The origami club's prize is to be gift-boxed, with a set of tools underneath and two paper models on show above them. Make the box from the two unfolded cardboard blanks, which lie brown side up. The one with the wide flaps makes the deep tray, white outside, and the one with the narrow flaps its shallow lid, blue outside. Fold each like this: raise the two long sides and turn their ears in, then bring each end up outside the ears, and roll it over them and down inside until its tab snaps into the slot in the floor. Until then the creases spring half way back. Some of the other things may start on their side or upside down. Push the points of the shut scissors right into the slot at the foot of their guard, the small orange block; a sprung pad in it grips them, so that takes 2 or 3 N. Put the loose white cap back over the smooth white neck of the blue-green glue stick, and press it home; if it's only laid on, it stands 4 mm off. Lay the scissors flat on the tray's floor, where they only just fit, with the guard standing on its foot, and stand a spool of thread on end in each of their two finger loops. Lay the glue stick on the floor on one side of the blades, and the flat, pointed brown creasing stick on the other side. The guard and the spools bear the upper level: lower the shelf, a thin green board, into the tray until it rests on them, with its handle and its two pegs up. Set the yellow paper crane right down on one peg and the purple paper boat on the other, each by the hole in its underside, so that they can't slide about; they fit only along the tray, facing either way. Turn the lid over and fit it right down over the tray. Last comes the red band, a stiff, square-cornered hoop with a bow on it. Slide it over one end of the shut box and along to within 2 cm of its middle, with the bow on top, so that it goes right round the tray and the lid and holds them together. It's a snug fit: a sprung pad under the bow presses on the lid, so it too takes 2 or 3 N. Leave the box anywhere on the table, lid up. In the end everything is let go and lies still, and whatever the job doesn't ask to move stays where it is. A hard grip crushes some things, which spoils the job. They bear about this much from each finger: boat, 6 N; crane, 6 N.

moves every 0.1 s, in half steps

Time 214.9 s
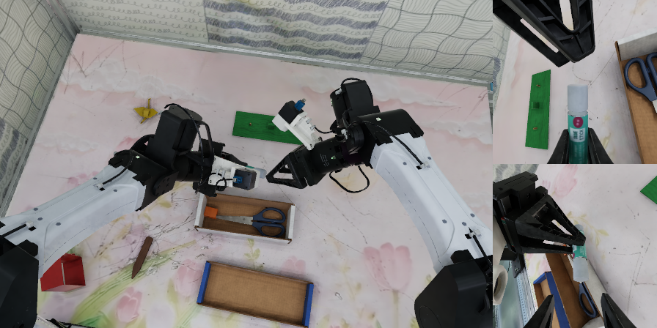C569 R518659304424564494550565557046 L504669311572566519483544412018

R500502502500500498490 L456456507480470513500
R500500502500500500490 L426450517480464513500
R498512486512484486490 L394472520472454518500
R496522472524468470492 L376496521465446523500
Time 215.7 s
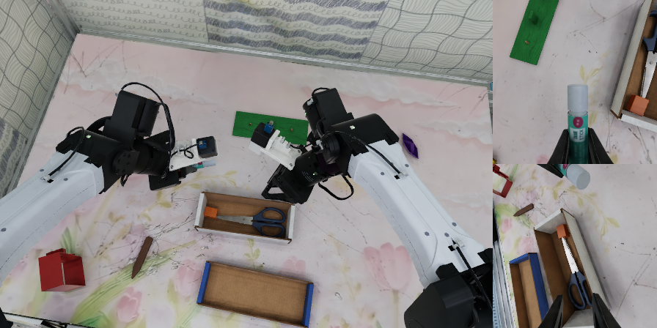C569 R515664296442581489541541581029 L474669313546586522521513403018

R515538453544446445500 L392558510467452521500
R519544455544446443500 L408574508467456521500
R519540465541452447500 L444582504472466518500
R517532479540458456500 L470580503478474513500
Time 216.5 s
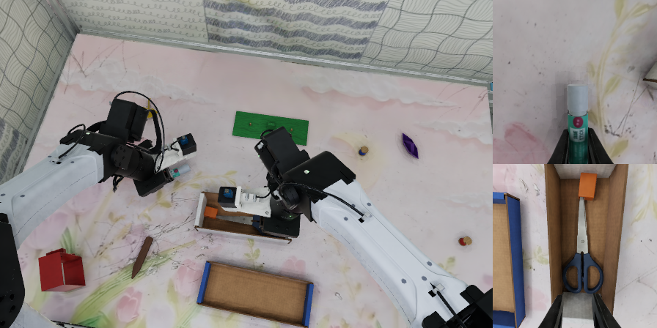C569 R516671284476597497512506599029 L461685312531594514544499410018

R512502510511498490500 L494526511
R509502507509498493500 L493522509
R507502505507500495500 L493520505
R507502503505500495500 L492518503
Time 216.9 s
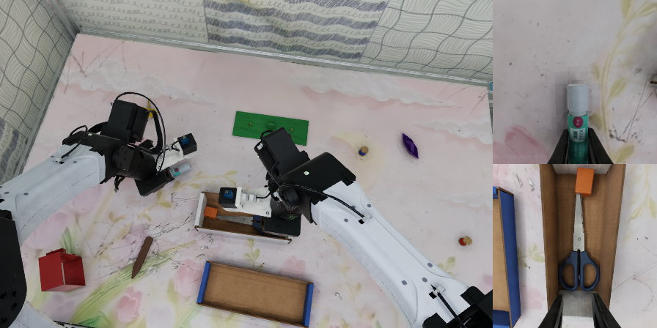C569 R517672285478598500511503599029 L461687313531594515544500410018

R505500503 L492518503
L492516503
L494516503
L494514503
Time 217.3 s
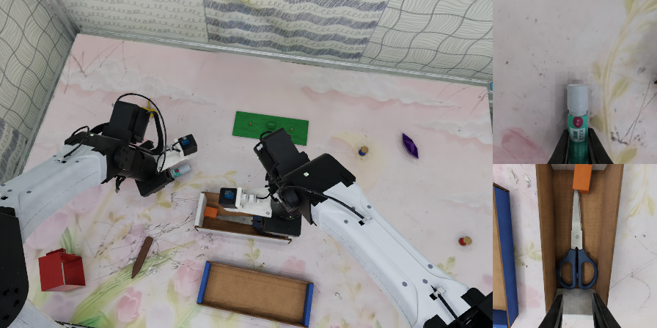C569 R517672285480598501511501599029 L460688313530594515544500410018

L496506503
hold
hold
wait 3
L498500500500500500540
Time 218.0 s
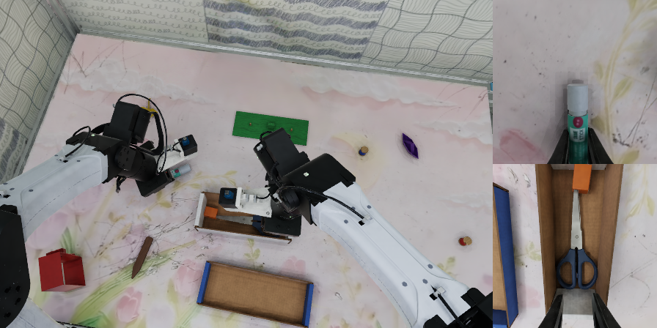C569 R517672285480598501511501599029 L460689313530594515545500411026

L498500500500500500540
L500500500500500500540
L500500500500500500531
L502500500500500500522
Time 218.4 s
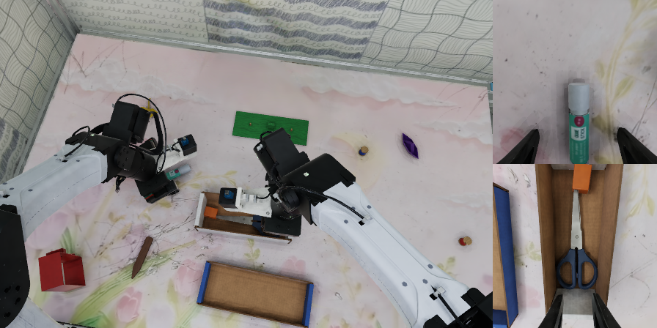C569 R517672285480598501511501599029 L460689314529594515545500411083

L502500500500500500508
hold
hold
R500518498 L502476500
R500534500 L502454498
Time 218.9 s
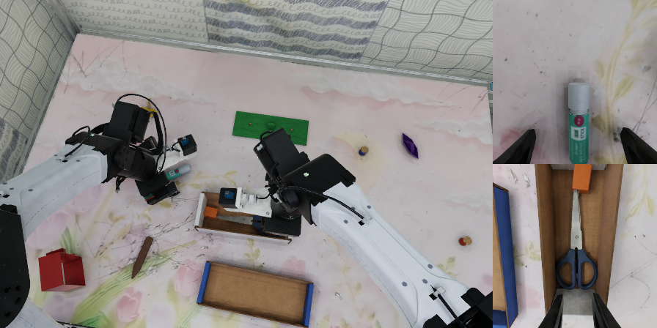C569 R517672285480598501511501599029 L460689313529595514545499411087

R500550500 L502446500497486496500
R499556504 L502440502497470494500
R497554507 L502448502497448490500
R495554507 L502456502494430489500
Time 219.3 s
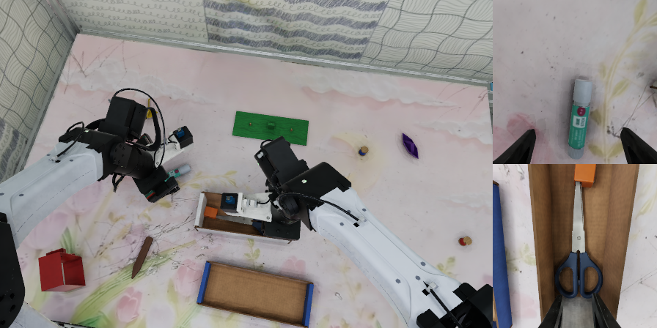C569 R518677285480598502511501599029 L459685313529595515555496417087

R497554507 L502468502492418489500
R499556504 L504478497490412487500
R500558502 L502484500490406487500
R502560500 L501482504492402485500
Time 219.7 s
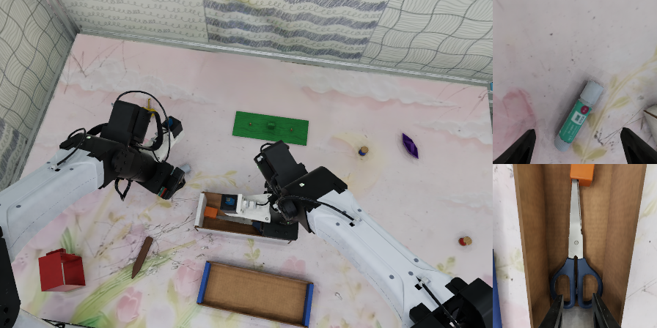C569 R517681285479598503511499599029 L460683312525595519583489446087

R502556500 L499480508494400485500
R502552500 L499480508494400487500
R502546500 L497480509494400487500
R502544498 L497482507494400487500
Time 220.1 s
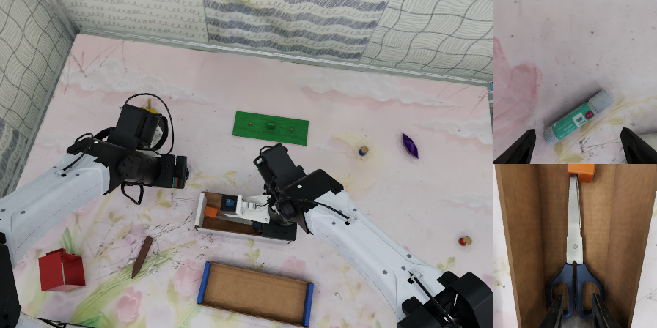C569 R517684286478598504511499599029 L460684312518595523598482496087

R503540495495500497500 L497480507496408488500
R505538495493500497500 L495480505496416488500
R505534495493500497500 L497480505499434492500
R503532495493500497500 L495480505499448494500
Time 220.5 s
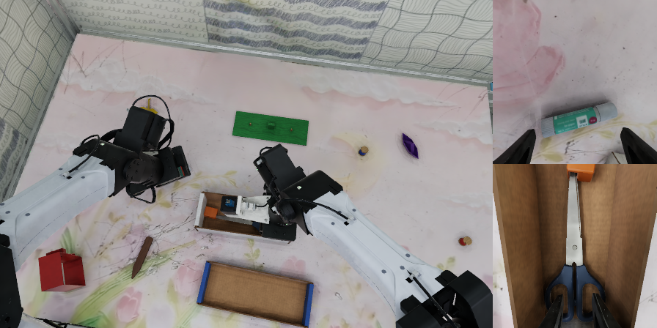C569 R517685286478597504511498599029 L461684311513596525592478534087

R503532495493500497500 L497480505502468498500
R505532495493500497500 L497480507502482500500
R505528495493500497500 L499480506504490501500
R504518497 L501480506504496501500
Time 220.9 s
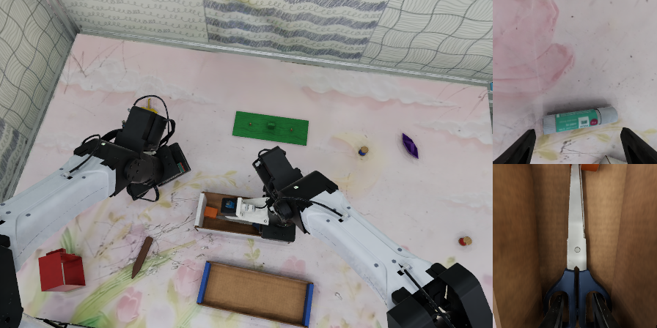C569 R517688285480598502511501599029 L460684312512596526587478544087

R502506498 L501482504
L501482504
L501482504
L499484504
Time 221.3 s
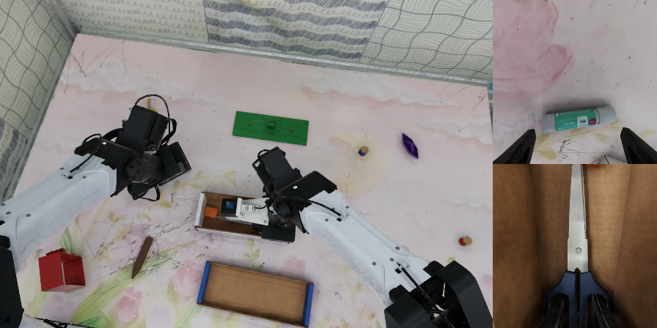C569 R517689285480598501511501599029 L460683312511596526587478544087

L498486502
L500490502
L500494502
hold
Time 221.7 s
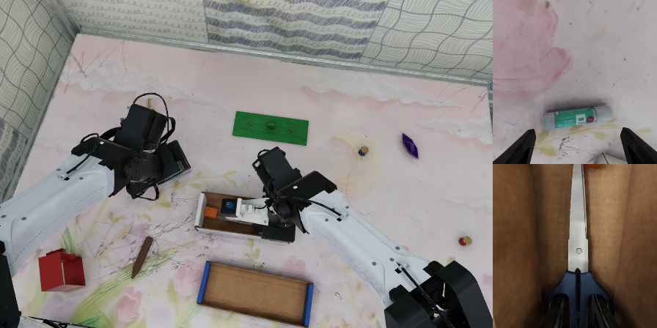C569 R517689285480598501511501599029 L460681312510596527587478544087

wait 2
R500500500500500500494 L502512500
R500500500500500500494 L502522500
R500498500500500500488 L504534501
R500498500500500500488 L504544499
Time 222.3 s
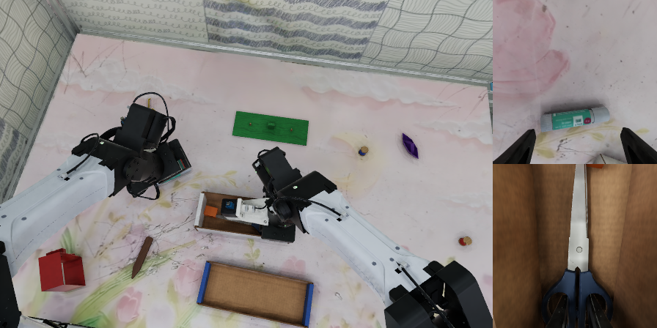C569 R517689285480598501511501599019 L461681313511595529587477543087

R500500500500500500490 L506548497
R500500500500500500490 L507550495
R500500500500500500494 L510542497
R500500500500500500494 L510536497
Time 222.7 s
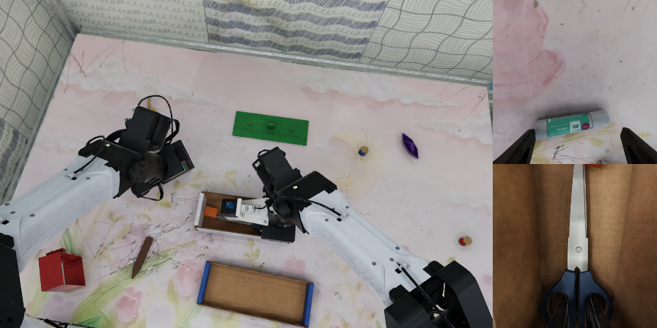C569 R517689285479598501510501599018 L462683314511595530587476542087

R500500500500500500494 L508534497493498505500
R500500500500500500504 L508536497489498510500
L508538497488498512500
L503540491486498514500
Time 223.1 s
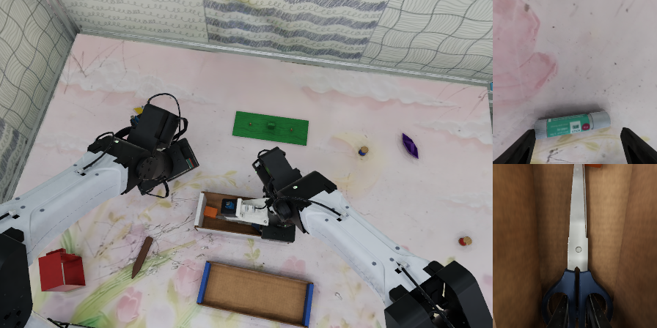C569 R517689285479598501510501599018 L464683315509595530588479543087

L498542486484498517500
L496542484483498519500
L496544484481498519500
L493544483481498519500
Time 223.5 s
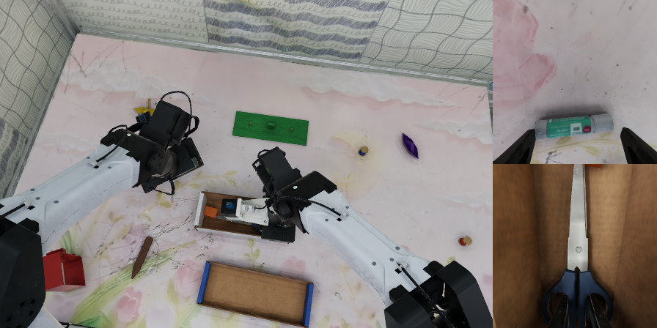C569 R517689285479598501510501599018 L464684316502596527589486543087

L491546481481498519500
L491548481481498519500
L491546479482498515500
L491544479483498511500
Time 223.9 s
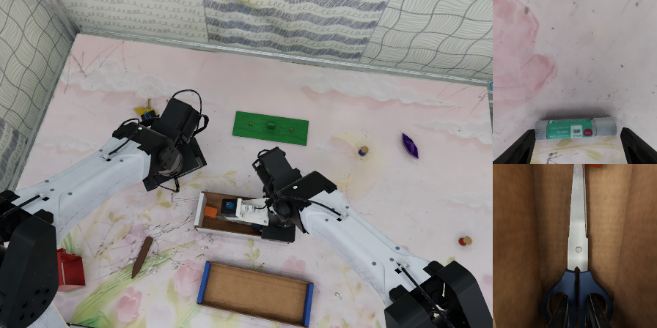C569 R517689285479598501510501599018 L464685316494597524590495543087

L491542479487498508500
L491540481487498506500
L491540483487498506500
L493540483487498506500
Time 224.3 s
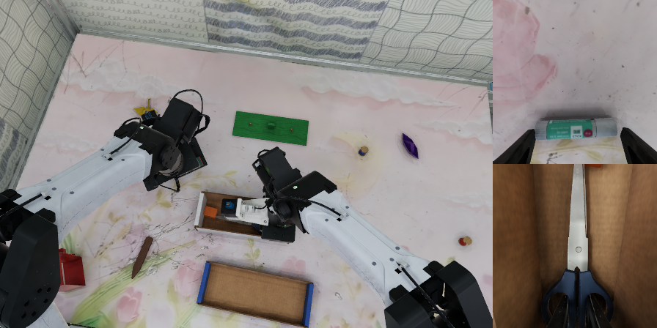C569 R517689285479598501510501599018 L464685316493597523590496544087

L491540481488498504500
L491538479488498504500
L493538479488498502500
L493538479488498502500
L493538479488498502500
L493538479488498502500
L493538479488500502500
L500500500500500500500
hold
hold
hold
hold
L500500500
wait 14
L498498498499500496500
L497496496499500494500
L497496494499500490500
L497494490498500488500
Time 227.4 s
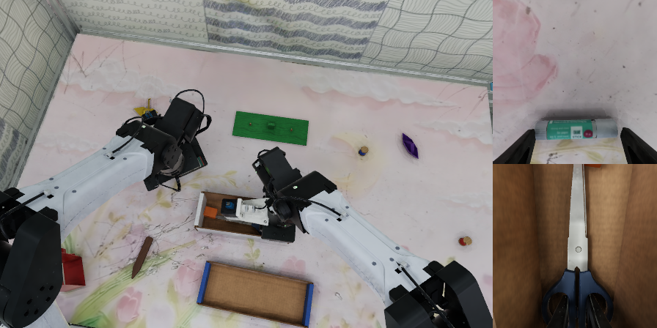C569 R517689285479598501510501599018 L464685316493597523590496544087

L494492489500500486500
L494492489500502486500
L496498488498502488500
L499504490499502492500
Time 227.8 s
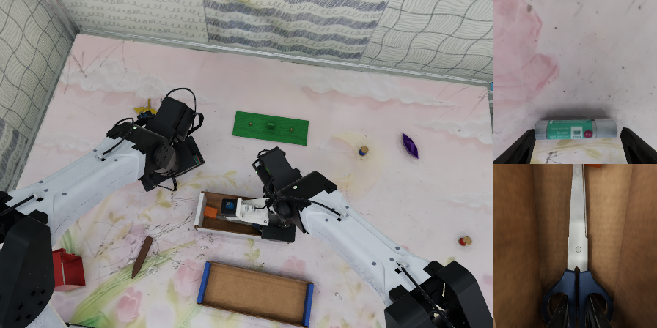C569 R517689285479598501510501599018 L464685316498597523589491546087

L500510490499504494500
L498514488
L500514490
L501514492
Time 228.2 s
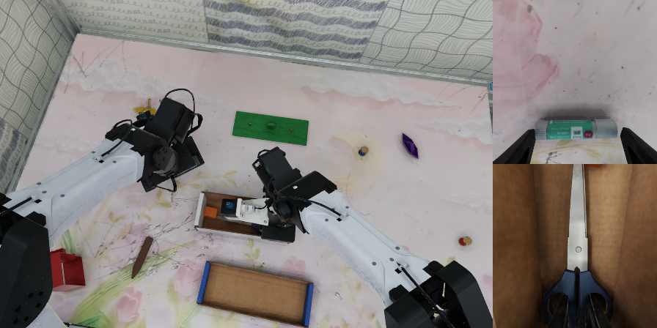C569 R517689285479598501510501599018 L464685316498597524588490546087

L503514493
L505514493
L507512495
L510512497
L510516497
L510518499
L510520499
L512522500
L512524500
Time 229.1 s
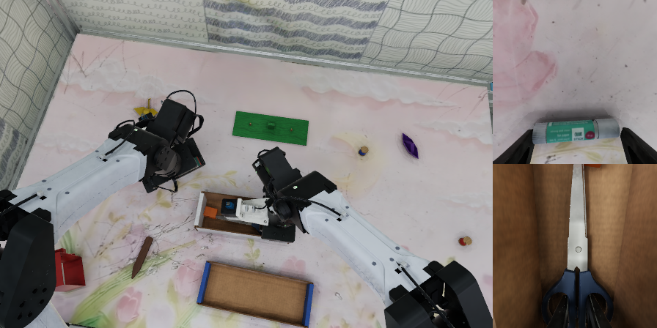C569 R517689285479598501510501599018 L464687315499598522589491546087

L512514502
L513504506
L513504506
L513504504
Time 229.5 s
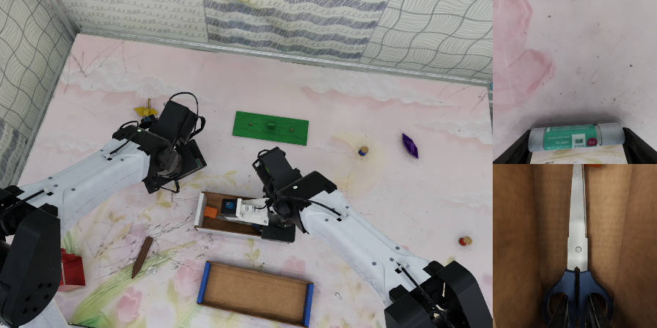C569 R517689285479598501510501599018 L465689316499598522589491545087

L511502504
L510500502
L509498503
L509498503
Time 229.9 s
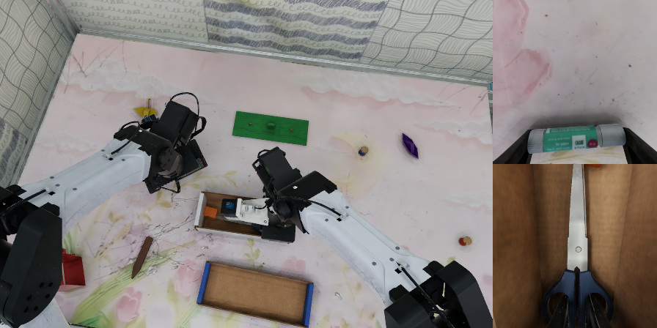C569 R517689285479598501510501599018 L465689316499598522589490545087

L509498503
L506500501
hold
hold
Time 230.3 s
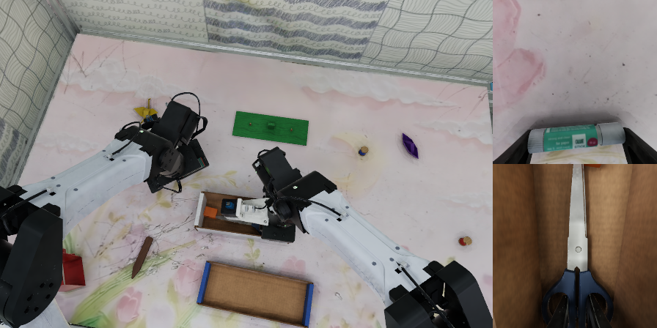C569 R517689285479598501510501599018 L466689316500597523589489545087

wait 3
L498502498497500505500
L498502498495500507500
L498504498495500509500
L498504500494500511500
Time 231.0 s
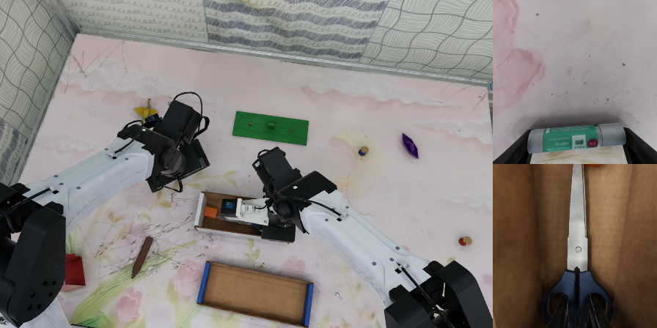C569 R517689285479598501510501599018 L467689316499598522589491544087

L498504498494498511500
L498504498494498511500
L496504499494498511500
L496504499494498511500
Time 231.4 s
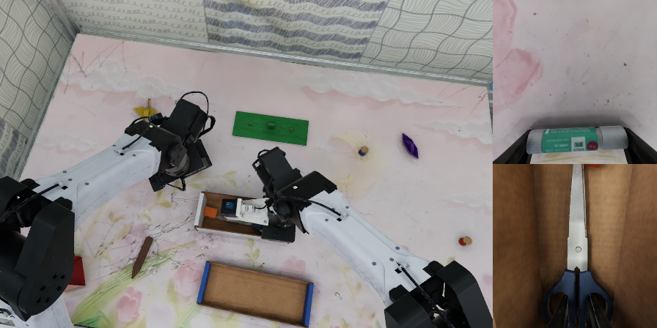C569 R517689285479598501510501599018 L467690316494598519590496544087

L496502499495498509500
L496502499497498507500
hold
hold
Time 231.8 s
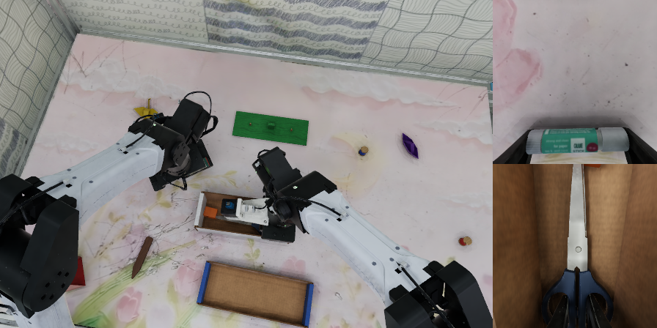C569 R517689285479598501510501599018 L467690316493598519590498544087

L498500500498498502494
L498500500500498502494
L498500500500498502488
L498500500500498502488
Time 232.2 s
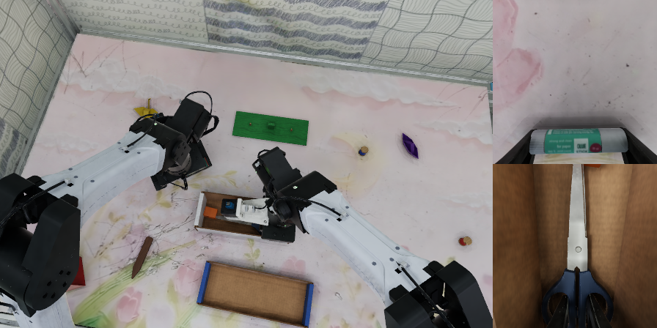C569 R517689285479598501510501599018 L467690316492598518589499545081

L498500500500500502488
L498500500500500502494
L498500500500500500494
L498500500500500500494
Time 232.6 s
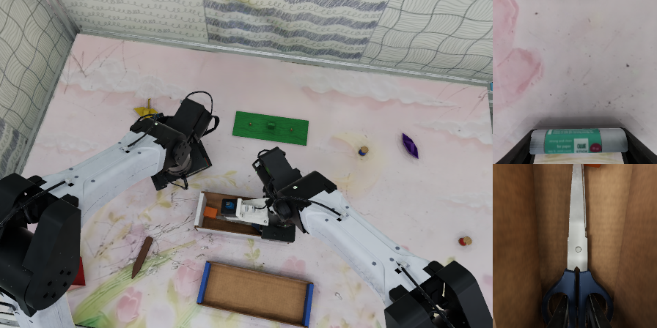C569 R517689285479598501510501599018 L467690316491598518589499545081

L498500500500500500504
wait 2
R500496500 L498500500500500500514
R500490500 L498500500500500500508
R500484500 L498500500500500500506
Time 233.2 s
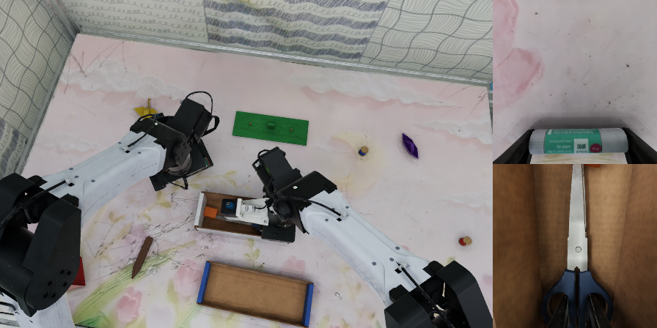C569 R517689285479598501510501599018 L467690316491598518589499545087

R500476500
R500466502
R498458502
R497444505
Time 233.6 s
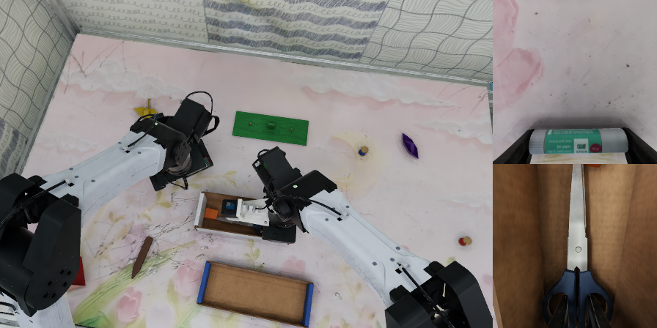C569 R518688284481598499511503599018 L467690316491598518589499545087

R495432509
R496422511507500503500 L500488498
R495414509507500505500 L502476498
R497412507507500505500 L502460498
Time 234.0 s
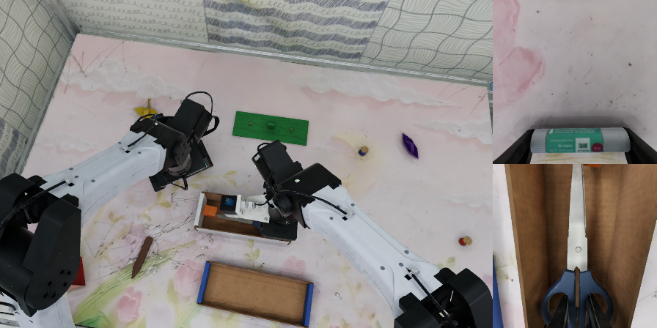C569 R517682285481598499511503599018 L467690316491598517589500545087

R497414507507500503500 L502444502
R507422509 L507426503508508497500
R516426514 L510412500511514492500
R536436523 L526414498522536485500
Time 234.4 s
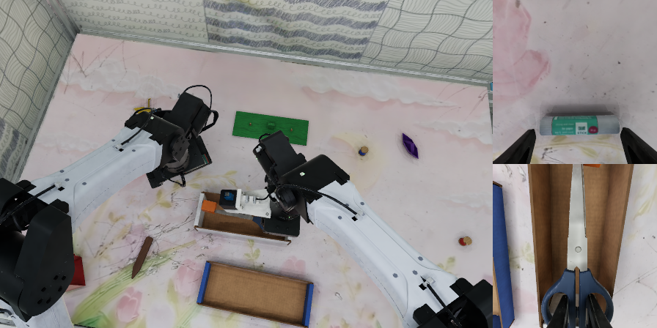C569 R518675286481598499511503599018 L467683316492598519590499543087

R551440533505502503500 L542422496531558477500
R560442537507502503500 L555440492538576472500
R558442538507500503500 L566452498542586469500
R554444534507498503500 L576450509548590467500
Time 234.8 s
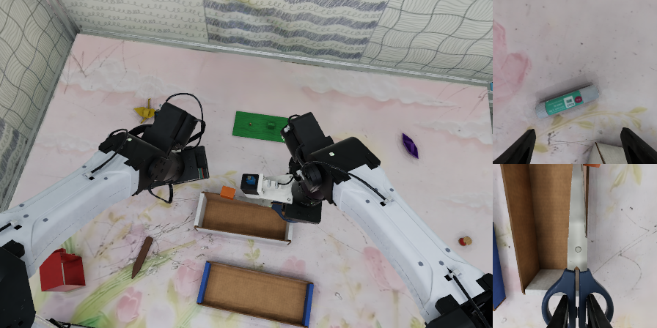C569 R528671291481598500514503599018 L470678312510595530598487511087

R552444535507496505500 L581444516553592462500
R555450532505496503500 L581436516555592459500
R555454532 L581430516557594459500
R549460529502498502500 L581426514558594459500
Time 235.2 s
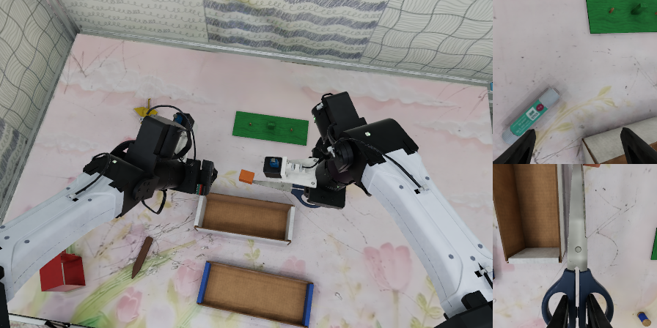C569 R538664298480598503515500599018 L478676312537586536591474468087

R540472522 L580426508560596458500
R530486512 L581424502560596456500
R521490507 L579422498560598456500
R511490504 L578424494560598456500
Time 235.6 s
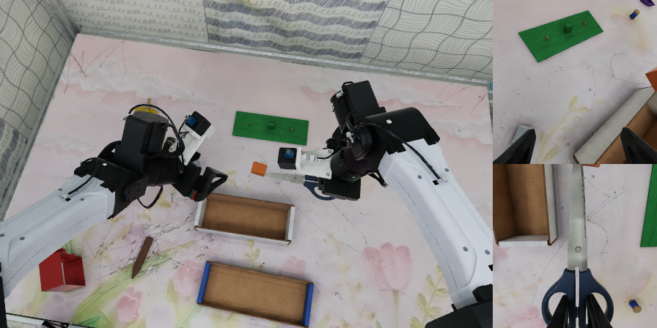C569 R543663300481598503516500599018 L487671312565570530564471429087

R503490504 L577434486556598457500
R498490502 L575434487556598457500
R498492502 L573426487558598455500
R499492504 L562428484554590457500
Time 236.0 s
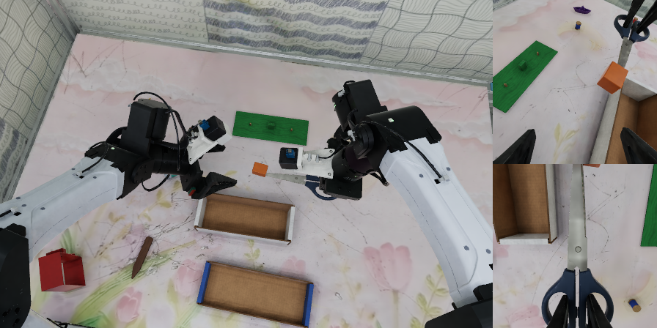C569 R543662300481598502515501599018 L497667313584554510523481405087

R499492504 L551438474545580461500
R499494504 L536450470534564469500
L526458470524552472500
L516466473517536477500
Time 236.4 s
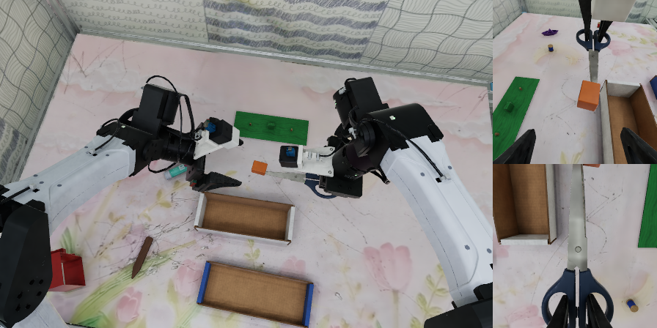C569 R543662301480598502514500599018 L502663312589545493494496400087

L511470478509524482500
L507474481506516485500
L508474489504512487500
L509472493504510487500
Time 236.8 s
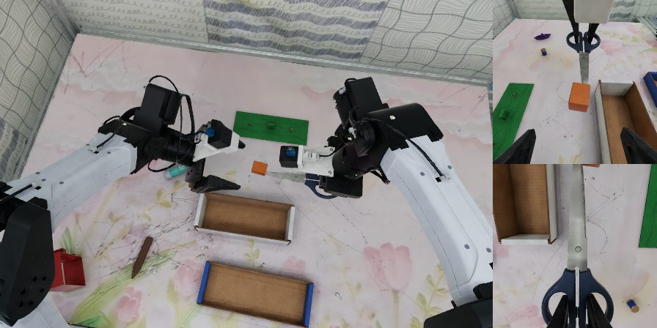C569 R543662300480598502514501599018 L502663310589544489489498401087

L509472493502508488500
L507476495502506488500
L505484495501504492500
L504488497501504494500
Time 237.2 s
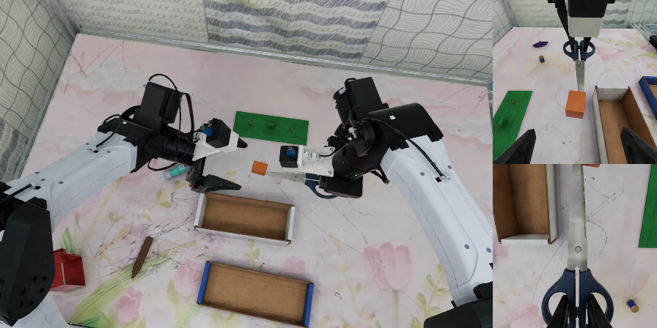C569 R543662301480598502514501599018 L503660309591539487486498401087

L502492502
L500494502
hold
hold
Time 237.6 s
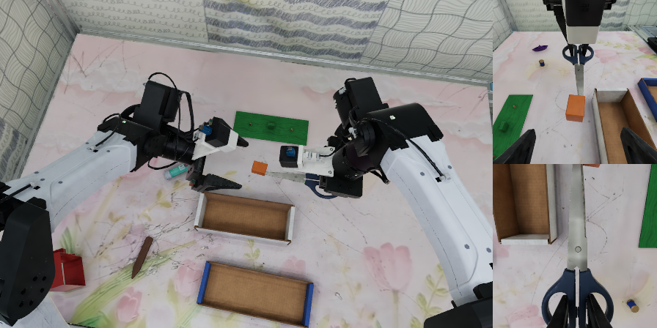C569 R543662301480598502514501599018 L504659309592538486485500401087

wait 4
L512508498498504502494
L524512498499508504494
L520512499497506505488
L523514492497508505488
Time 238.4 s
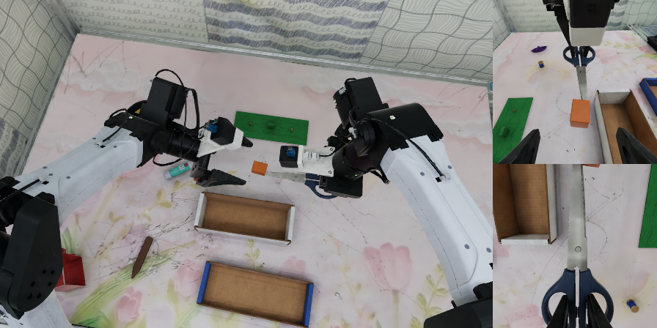C569 R543662301480598502514501599018 L506659310591538484482500402075

L523514488495510505488
L523514494495510505488
L517514493495508505488
L513512490495506505488
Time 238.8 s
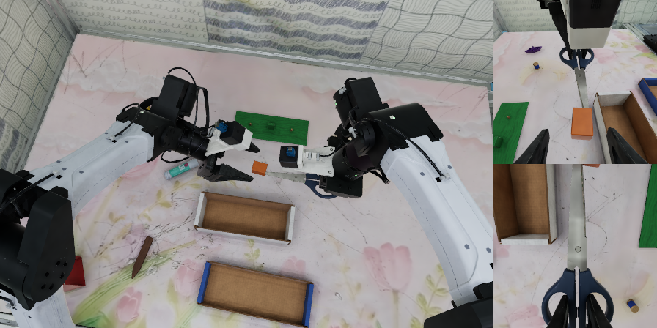C569 R543662301480598502514501599018 L509660310590539479478499402057

L512512488495506505488
L517512491497508505488
L521512491495508505492
L515512492494508503500
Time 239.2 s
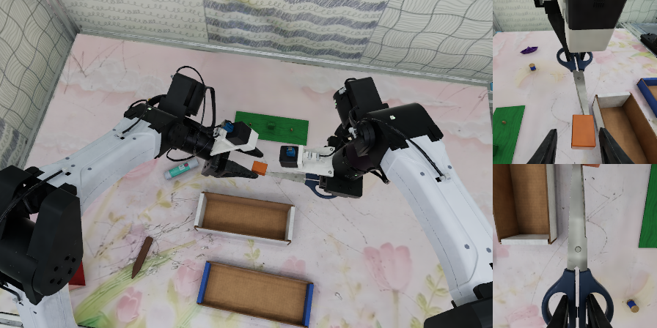C569 R543662301480598502514501599018 L512661310589540476475498403043

L509512491494504503500
L503510491
L501506492
L501506492
